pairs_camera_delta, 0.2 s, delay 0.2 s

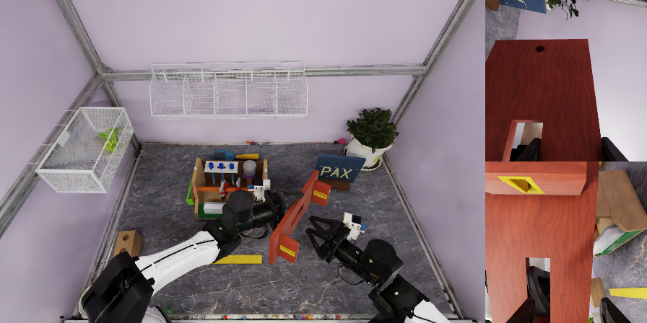R 196 183 697, -66 -48 58, 3 76 65, 53. L 152 111 681, 93 -25 25, -4 -77 -63, 45. Camera 872, -2 -64 -77

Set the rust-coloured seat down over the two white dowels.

R: position x=+0 y=+2 z=+2 rotation rx=-0.3 ry=+0.4 rz=-0.2 grip=-1 | L: position x=-1 y=-3 z=-3 rotation rx=+0.6 ry=+0.4 rz=-0.6 grip=-15
